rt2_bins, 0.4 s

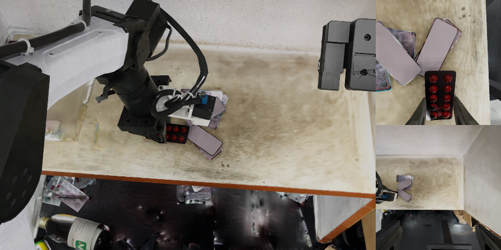R 274 -170 305, 48 2 -88, 1 -100 -1, 92. L 307 76 27, -11 -30 -95, -99 13 8, 33. Camera 1 3 700, 43 4 -90, 8 -100 -1

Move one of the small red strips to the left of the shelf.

0 128 128 128 128 128 128 0 130 140 137 131 133 183 255
